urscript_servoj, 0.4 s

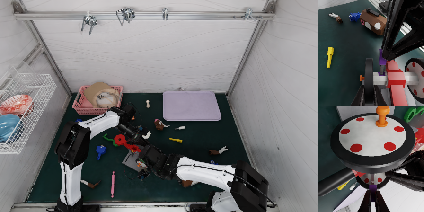R joints 67 81 48 -22 32 -91, 235 -40 130, 68 21 -70, 39 71 59, 10. L joints -26 120 89 -56 56 91, 289 -1 111, -36 -74 -56, -90 45 -1, 12. Camera -125 -61 900, 65 -1 -76, -1 -100 0
servoj([1.1609, 1.4052, 0.8455, -0.3811, 0.5550, -1.5831]) # right
rq_move(227) # right
servoj([-0.4526, 2.0959, 1.5532, -0.9716, 0.9697, 1.5833]) # left
rq_move(222) # left

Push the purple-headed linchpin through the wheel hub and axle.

servoj([1.1564, 1.3952, 0.8664, -0.4235, 0.5450, -1.6034]) # right
rq_move(255) # right
rq_move(255) # left
